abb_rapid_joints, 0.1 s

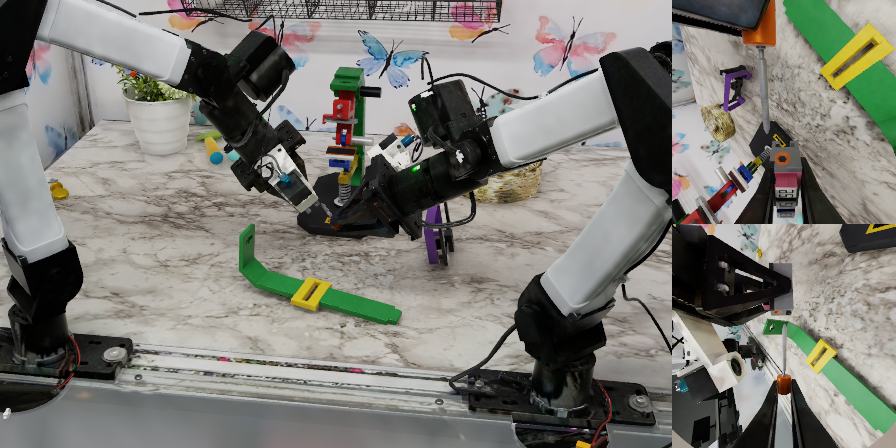R joints 38 65 29 -5 -35 45, 169 -38 129, 11 84 -53, 26 -54 -80, 13. L joints -43 85 57 -27 10 104, 254 30 119, 28 -50 -82, -40 72 -57, 22. Camera -722 -154 617, 87 12 -48, 14 -99 0
T_ROB_R: MoveAbsJ [38.0,65.3,28.9,-4.8,-35.1,44.9], vmax, fine, tool0;
T_ROB_R: g_MoveTo 12.6;
T_ROB_L: MoveAbsJ [-43.5,85.5,56.8,-27.5,10.4,104.0], vmax, fine, tool0;
T_ROB_L: g_MoveTo 21.7;

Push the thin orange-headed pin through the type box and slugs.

T_ROB_R: MoveAbsJ [39.1,67.3,27.5,-0.1,-37.5,44.9], vmax, fine, tool0;
T_ROB_R: g_MoveTo 0.0;
T_ROB_L: g_MoveTo 11.2;
